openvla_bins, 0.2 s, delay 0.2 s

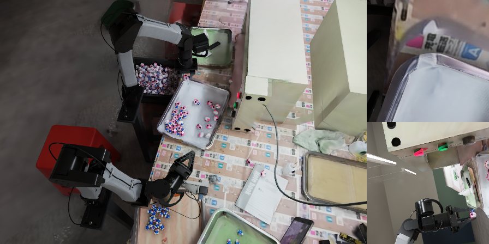R 26 119 847, 55 -71 44, -16 42 89, 44. L 16 -217 1170, 5 50 86, 100 -4 -3, 35. Camera 974, 0 -51 -86

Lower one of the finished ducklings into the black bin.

128 128 128 128 128 128 122 111 114 137 128 126 129 79
